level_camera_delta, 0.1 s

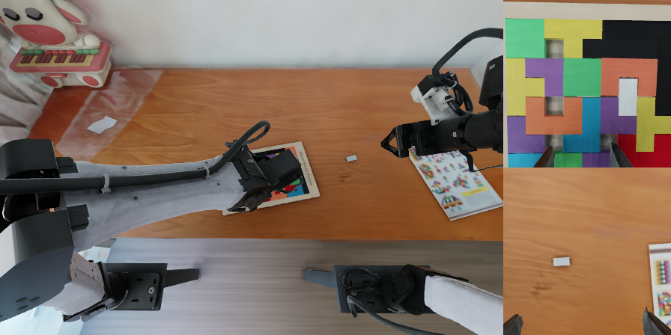R 344 407 254, -9 89 44, 98 1 18, 92. L -18 533 189, -7 92 38, 98 -1 20, 40. Camera 558, 0 91 42, 100 0 0

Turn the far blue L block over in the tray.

R500500500500500500499 L502493505504499498499
